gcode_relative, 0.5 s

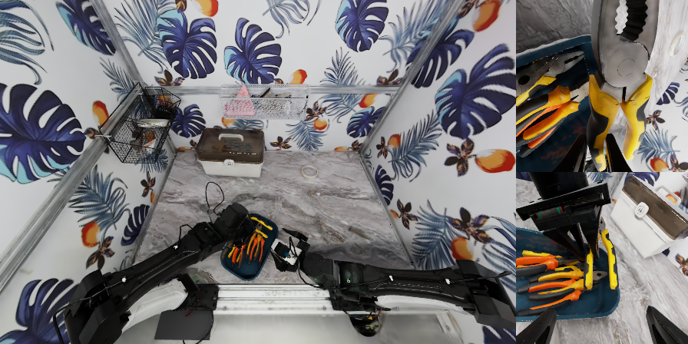R 153 -16 150, 67 64 -38, 74 -53 42, 84. L 211 77 116, 39 -50 -77, 60 -49 63, 16. Camera -53 60 802, 62 0 -78, 0 -100 0

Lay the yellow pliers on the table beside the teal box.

T1 G91 G1 X39.5 Y35.7 Z-20.3 A1.0 B0.8 C1.1 S92.6
T2 G91 G1 X0.0 Y0.0 Z0.4 A0.0 B0.0 C0.0 S0.0
